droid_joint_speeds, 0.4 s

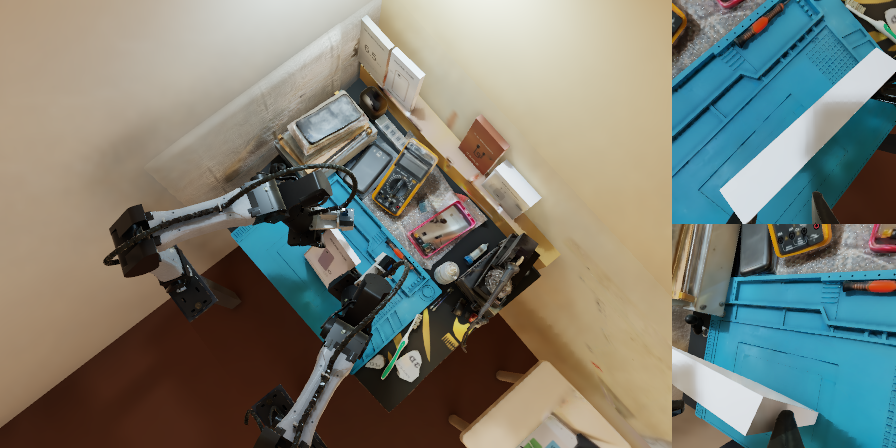R joints 21 84 58 -27 -20 23, 330 -38 151, 40 53 -75, 21 -85 -48, 0. L joints -17 91 74 -53 22 18, 323 66 162, 20 -46 -87, -65 -72 23, 35. Camera 205 -138 1392, 13 16 -98, 78 -62 0

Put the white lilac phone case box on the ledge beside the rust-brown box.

[0.09, -0.33, -0.40, 0.34, 0.11, -0.01, 1.00, -0.05, -0.26, -0.27, 0.14, -0.05, -0.03, 0.62]
